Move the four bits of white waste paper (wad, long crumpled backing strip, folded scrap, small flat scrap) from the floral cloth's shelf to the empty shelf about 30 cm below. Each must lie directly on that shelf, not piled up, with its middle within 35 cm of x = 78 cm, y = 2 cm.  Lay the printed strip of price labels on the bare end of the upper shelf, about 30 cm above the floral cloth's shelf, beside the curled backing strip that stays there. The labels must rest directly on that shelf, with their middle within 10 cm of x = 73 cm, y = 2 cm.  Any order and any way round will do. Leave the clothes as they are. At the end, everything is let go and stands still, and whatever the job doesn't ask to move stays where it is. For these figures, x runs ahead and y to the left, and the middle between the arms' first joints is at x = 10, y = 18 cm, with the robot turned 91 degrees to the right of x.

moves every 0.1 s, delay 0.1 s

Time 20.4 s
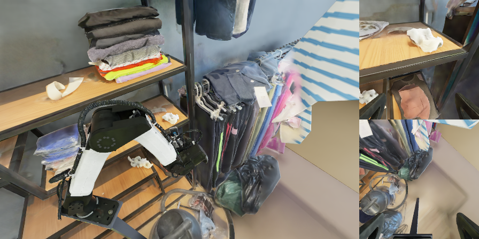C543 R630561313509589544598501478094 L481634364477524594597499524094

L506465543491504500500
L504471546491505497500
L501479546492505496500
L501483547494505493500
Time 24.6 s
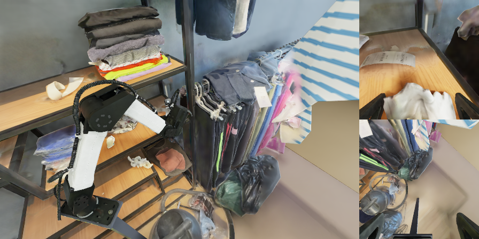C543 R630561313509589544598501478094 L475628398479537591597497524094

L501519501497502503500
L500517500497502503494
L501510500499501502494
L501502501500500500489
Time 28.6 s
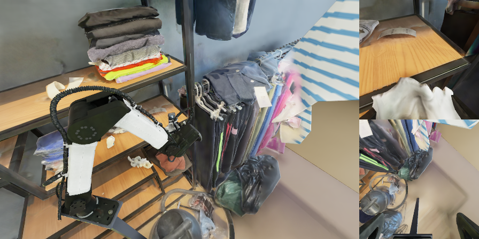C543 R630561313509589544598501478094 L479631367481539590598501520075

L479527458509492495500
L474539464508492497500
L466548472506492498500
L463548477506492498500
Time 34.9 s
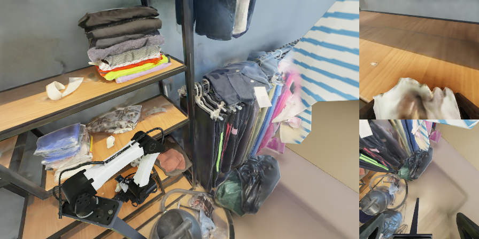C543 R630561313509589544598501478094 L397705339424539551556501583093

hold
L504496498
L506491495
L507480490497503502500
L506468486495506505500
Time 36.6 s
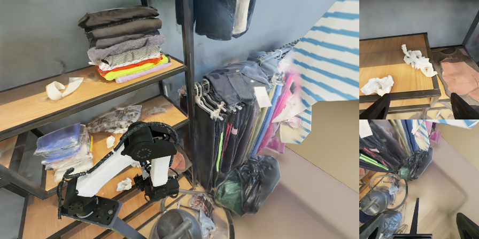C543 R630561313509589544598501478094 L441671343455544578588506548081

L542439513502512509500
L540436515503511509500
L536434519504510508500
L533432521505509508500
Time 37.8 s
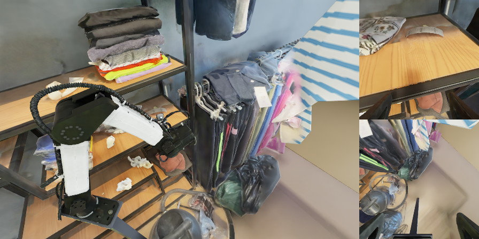C543 R630561313509589544598501478094 L465625372465542584593504536077

L496483566505498497500
L494491566505499497500
L493500561505500498500
L491506556504500499500
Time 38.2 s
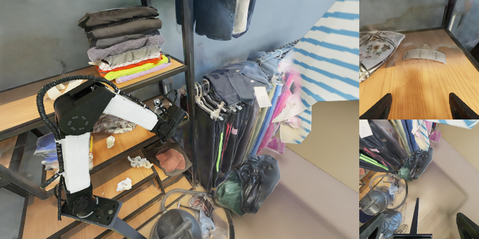C543 R630561313509589544598501478094 L460622391462541583591501541077

L494505548504500498500
L497502542505500497500
L503499529505501497500
L506498518505501497500
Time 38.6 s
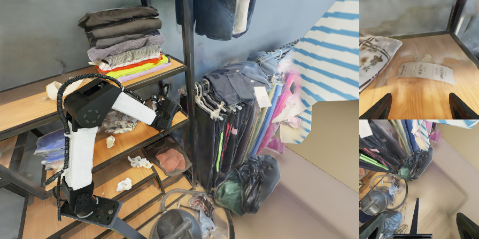C543 R630561313509589544598501478094 L455625401461540583591501542077

L508498511504501498500
L507498510504500498500
L506499509504500498500
L506499509504500498500
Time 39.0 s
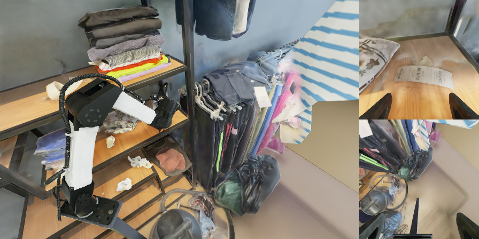C543 R630561313509589544598501478094 L456624403462540584591500541077

L504499507503500498500
L502498504
L501498503
hold
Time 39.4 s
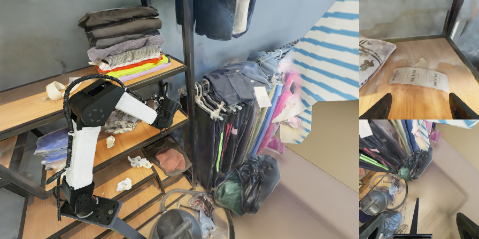C543 R630561313509589544598501478094 L457624405463538585591498541077

hold
hold
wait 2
L495503506500500502500
L491506512500501504500
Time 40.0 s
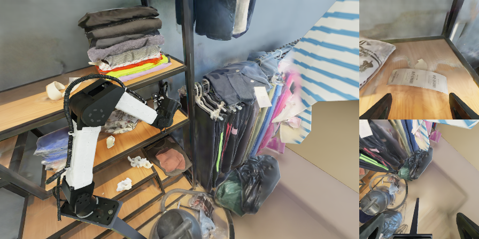C543 R630561313509589544598501478094 L457624405463538585591498541077

L489508516500501503500
L490507517
L495505515
L499504513502503499500
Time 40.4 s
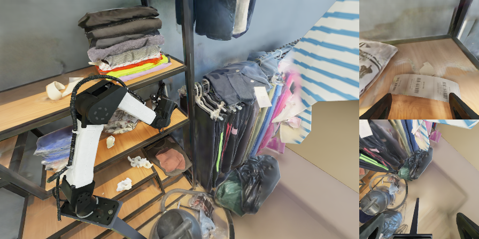C543 R630561313509589544598501478094 L452628410461537584591501542077

L501504509501503499500
L502505507
L503505505
L503505503
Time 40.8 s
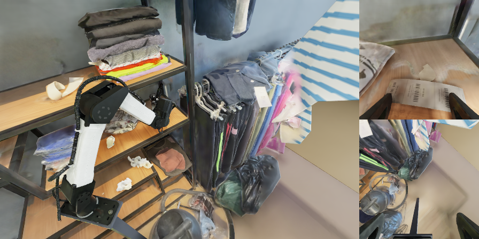C543 R630561313509589544598501478094 L452630412462537585591501541077

L503504502
L502503501
L502502501
L502502501
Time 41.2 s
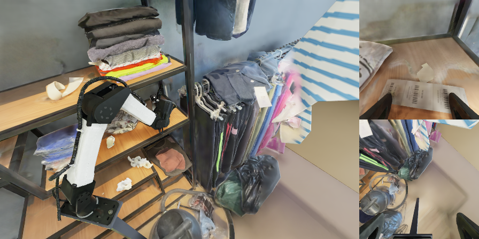C543 R630561313509589544598501478094 L452631413462537585592501540077

L502502501
L502501500
hold
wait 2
L503499499501503499500
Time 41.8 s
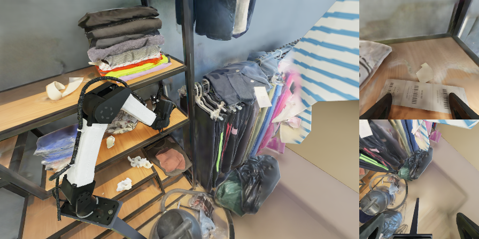C543 R630561313509589544598501478094 L452631413463537585592500540077

L505498498502506499500
L506498493501509499500
L505500487500511500500
L505497483500513500500
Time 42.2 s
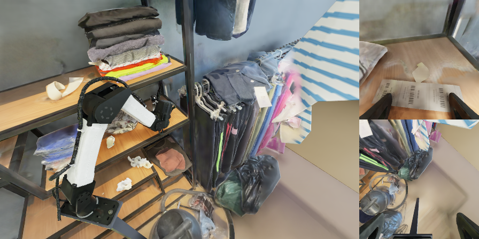C543 R630561313509589544598501478094 L453632412468535588594498535077

L506495480500515500500
L506495478499517500500
L506495478499518500500
L506495477499518500500
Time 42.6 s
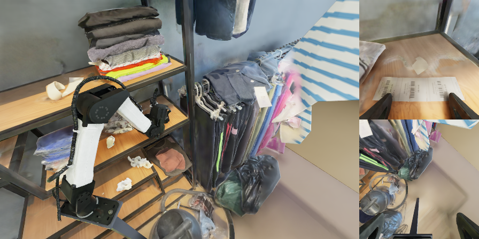C543 R630561313509589544598501478094 L454632407481536591598499521077

L505492479500518500500
L504492479501518500500
L503492479501518500500
L503492478501519500500
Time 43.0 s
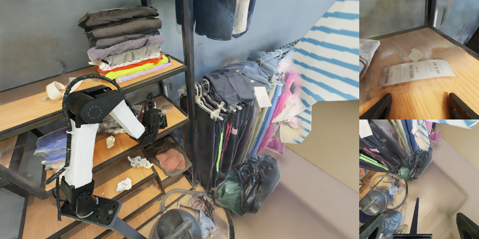C543 R630561313509589544598501478094 L454632401495536593600499506077

L502492477500519500500
L502492476500520500500
L501492475501520500500
L500492475501521500500
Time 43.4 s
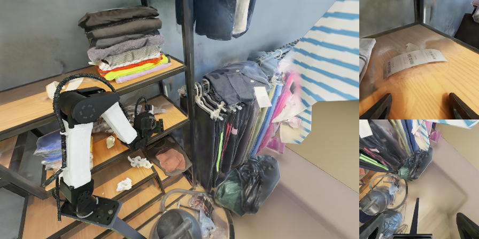C543 R630561313509589544598501478094 L453632395510537592599499489077

L500493475501521501500
L499493476500519501500
L499494477500518501500
L499495480500515501500
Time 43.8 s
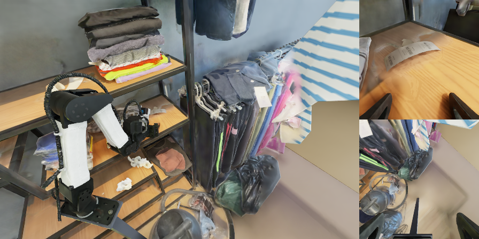C543 R630561313509589544598501478094 L450632389524538589597500474077

L498496482500513500500
L498496486500509500500
L498497488500506500500
L500494490500504501500
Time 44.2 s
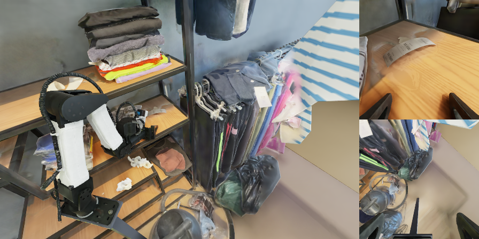C543 R630561313509589544598501478094 L449632387531538587594499467077

L500492490500504501500
L500485490500502500500
L500477491500500500500
L503473492498496500500
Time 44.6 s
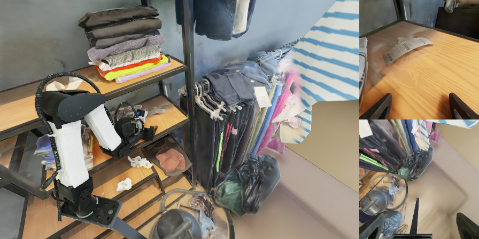C543 R630561313509589544598501478094 L449630386532537587594500465077

L505475492495491500500
L508484490491485500500
L508489491489480499500
L505492491488474499500
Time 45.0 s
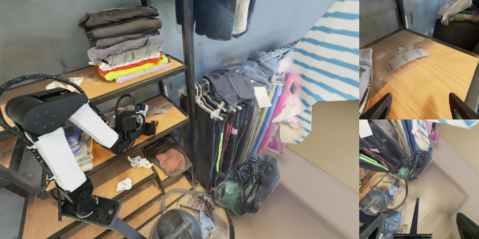C543 R630561313509589544598501478094 L453622385528539588595500470077

L501494490488470500500
L499496488489467500495
L495497486490466501495
L491500484492465502500
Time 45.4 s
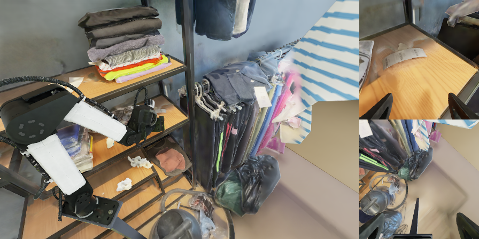C543 R630561313509589544598501478094 L460619384510547588600496491074

L488503483494465503500
L485510483496465505500
L482513482497466506500
L479510483500467507494
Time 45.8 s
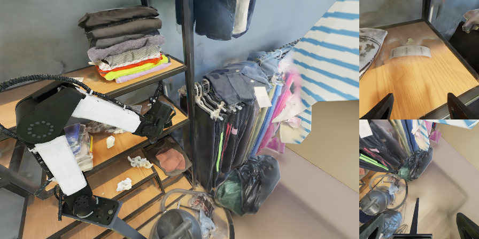C543 R630561313509589544598501478094 L464619382483552584597495524073

L478505483503469508494
L477503484505471509500
L476501484505473510500
L476499484506476511500
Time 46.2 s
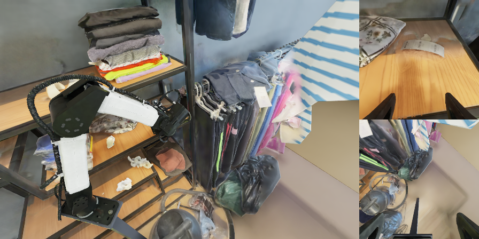C543 R630561313509589544598501478094 L463622382460550577587494549067

L475497485506479512500
L476495485505482512500
L477493487505485513500
L480490489504489512500
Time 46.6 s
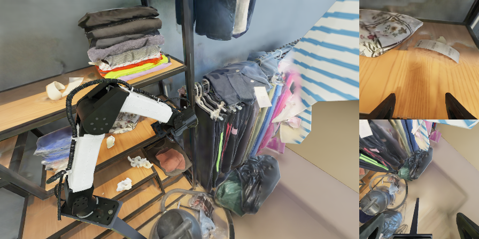C543 R630561313509589544598501478094 L461625381446547570577493563067

L481489490503492512500
L483488491502495512500
L485488492501497511500
L487489492500499511500
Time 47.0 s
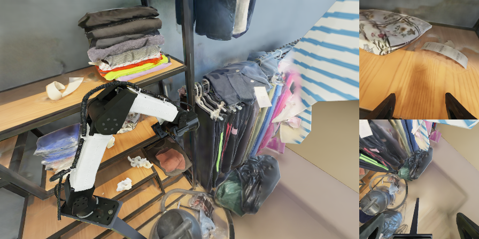C543 R630561313509589544598501478094 L460625380440544566571492570067

L488489493500500511500
L489489493500500511500
L489489494499500511500
L490490494499501510500
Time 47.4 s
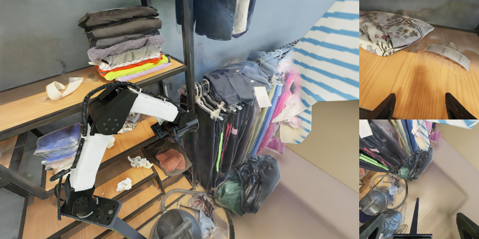C543 R630561313509589544598501478094 L458624380438542566570493571067

L492493495498501508500
L494495495498501506500
L496497495498501504500
L498499496498500503500
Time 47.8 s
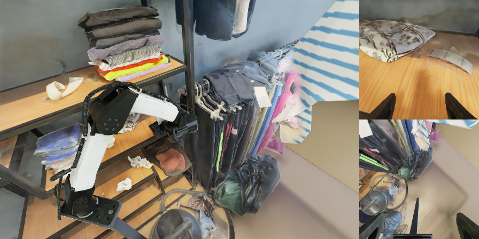C543 R630561313509589544598501478094 L457622380436538566571497571067

L499500497
L500501498
hold
L501502500
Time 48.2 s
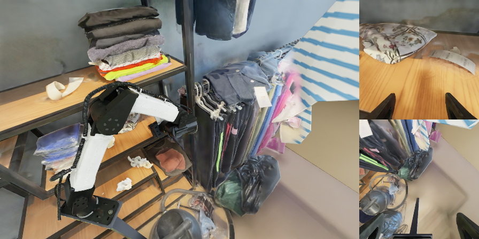C543 R630561313509589544598501478094 L456622379435538566571500571067

L501502500
L501502500
L501502500
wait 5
L502500508500502498527
L503500515500505498527
L505499525499507498515
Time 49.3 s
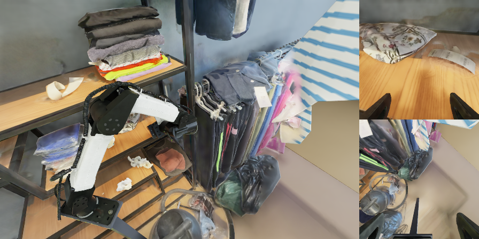C543 R630561313509589544598501478094 L457623379436538567572500569093

L505496531500509498500
L505490539501510497500
L506486543502511497500
L509483546503512497500
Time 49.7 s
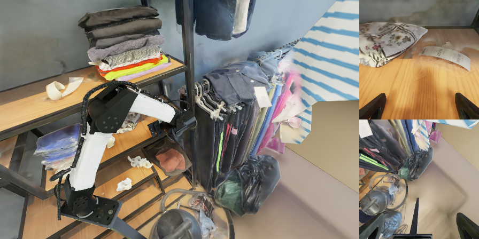C543 R630561313509589544598501478094 L457626387441539570578505563094

L510483549503513497500
L509485549502514499500
L508485550501514501500
L506488549500513503500
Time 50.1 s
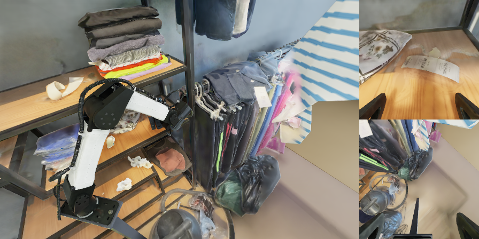C543 R630561313509589544598501478094 L458626398446540574583509555094

L505494547499513505500
L503501541498511506500
L503505537498509505500
L502504531500506502500
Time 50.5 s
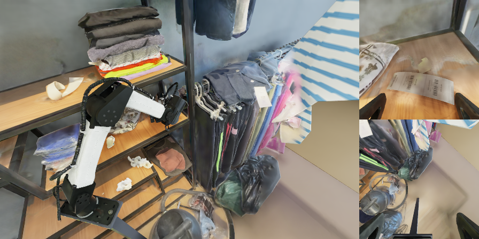C543 R630561313509589544598501478094 L457628409450540577587521545094

L501501528502505499500
L500500522503504497500
L499503518503503497500
L500503514503502497500
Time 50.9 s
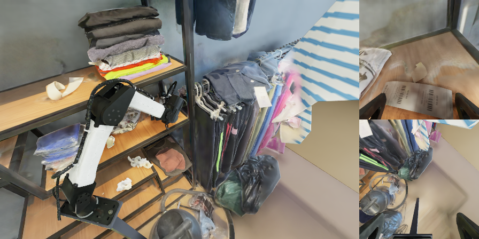C543 R630561313509589544598501478094 L457629414451539578587522543094

L500504512502502497500
L499504510501502498500
L499504509501502498500
L496504507
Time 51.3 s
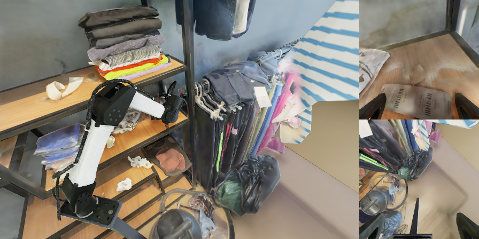C543 R630561313509589544598501478094 L457629414452538579588521543094

L493505504501501497500
L490506496500499498500
L489507489499497498500
L489506483497496498500
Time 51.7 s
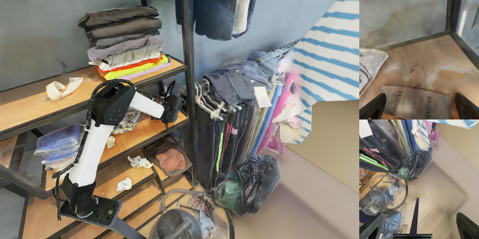C543 R630561313509589544598501478094 L457629415452538579588518544094

L488506478495496499500
L488504475495495499500
L488503473495494499500
L490503472497493497500
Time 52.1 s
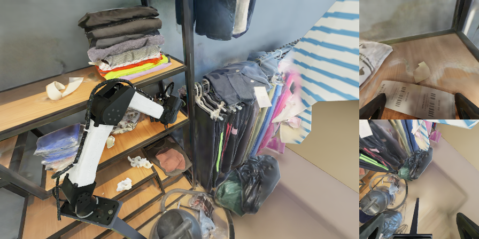C543 R630561313509589544598501478094 L455631413451540577586512549094

L492503471498492495500
L493503470500492494500
L493504470501492494500
L493504470501492494500
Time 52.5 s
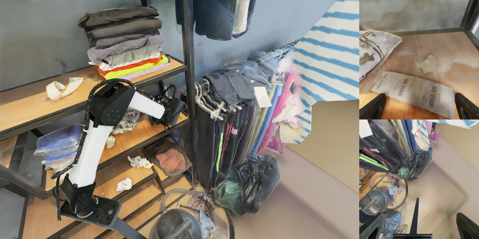C543 R630561313509589544598501478094 L454632408447541574583504556094

L492504471501493495500
L491503471499494497500
L490503471498495498500
L491502472498495498500
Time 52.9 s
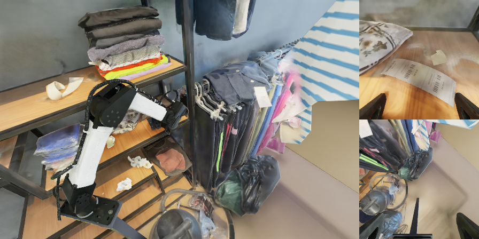C543 R630561313509589544598501478094 L453632401443540572578499562094

L491502473498495498500
L491502474498496498500
L490501474498496498500
L490501476497497498500
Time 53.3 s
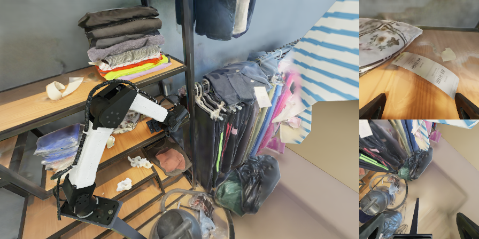C543 R630561313509589544598501478094 L452632396440539570575499566094

L492502479497498498500
L494502483497499497500
L495501486497499497500
L496502489496499497500
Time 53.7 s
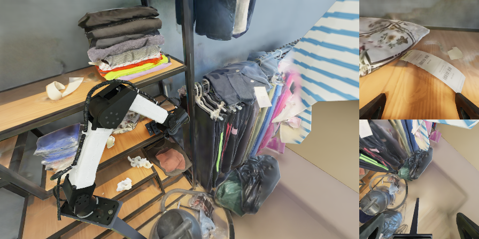C543 R630561313509589544598501478094 L450632394438538569574499567094

L497501490496500497500
L498501491496500497500
L498501491496500497500
L499501492497500497500
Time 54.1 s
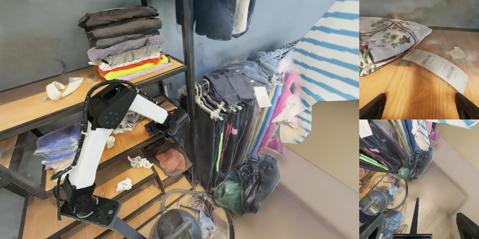C543 R630561313509589544598501478094 L450632392438539568574499568094

L500501494497501498500
L500501497
hold
hold
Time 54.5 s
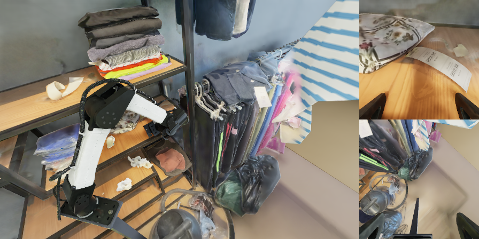C543 R630561313509589544598501478094 L449632391439541567574499568094

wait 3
L507499504
L513496507500502502500
L519495515501503502500
L524495522502504502500
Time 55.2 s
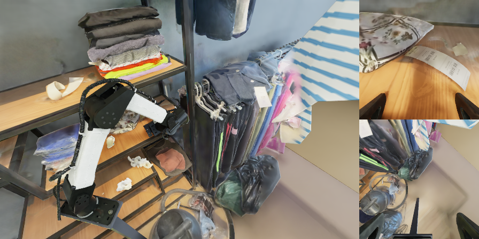C543 R630561313509589544598501478094 L452632391441544568575499566094

L517496530504504504500
L509496534506503504500
L499496537507501504500
L493497541507499503500
